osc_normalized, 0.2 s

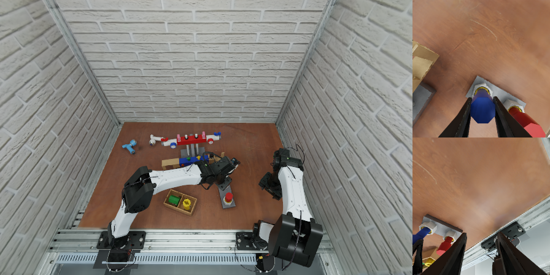R 172 -355 130, 0 0 -100, -71 -70 0, 50. L 255 -163 87, 33 -39 -86, -76 -65 0, 33. Camera -140 -73 889, 64 1 -77, 1 -100 0

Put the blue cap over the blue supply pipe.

[0.000, 0.000, 0.000, 0.000, 0.000, 0.000, -0.14, -0.004, 0.002, -0.020, 0.000, 0.000, 0.000, 1.00]
